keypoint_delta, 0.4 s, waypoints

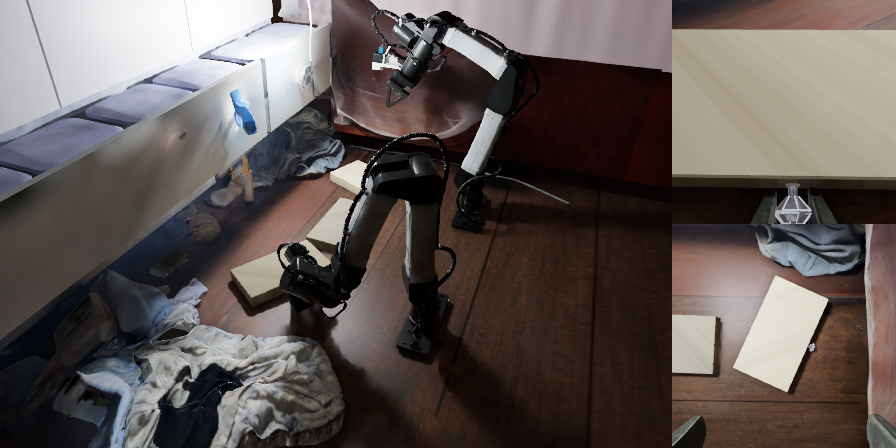R 168 542 1448, -43 88 20, 38 -2 92, 94. L -97 830 943, -44 54 72, 84 -4 54, 19. Camera 851, 0 56 83, 100 0 0

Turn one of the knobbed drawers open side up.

L554376550530557454569565469
